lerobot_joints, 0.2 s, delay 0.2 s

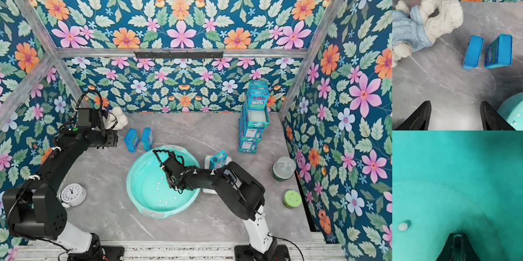R joints 51 116 68 -11 16 25, 331 27 17, 52 21 -83, 37 -93 0, 10. L joints 0 91 78 -42 0 0, 415 306 195, 57 0 -82, 0 -100 0, 61. Camera -112 -61 905, 63 -1 -78, -1 -100 0
{"right_j1.pos": 50.9, "right_j2.pos": 115.9, "right_j3.pos": 68.4, "right_j4.pos": -10.9, "right_j5.pos": 15.9, "right_j6.pos": 24.8, "right_grip.pos": 10, "left_j1.pos": 0.4, "left_j2.pos": 90.8, "left_j3.pos": 77.8, "left_j4.pos": -42.2, "left_j5.pos": 0.1, "left_j6.pos": -0.3, "left_grip.pos": 65}

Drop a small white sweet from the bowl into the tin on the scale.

{"right_j1.pos": 50.5, "right_j2.pos": 109.2, "right_j3.pos": 70.8, "right_j4.pos": -19.1, "right_j5.pos": 15.8, "right_j6.pos": 23.9, "right_grip.pos": 0, "left_j1.pos": 0.4, "left_j2.pos": 90.8, "left_j3.pos": 77.8, "left_j4.pos": -42.2, "left_j5.pos": 0.1, "left_j6.pos": -0.3, "left_grip.pos": 64}
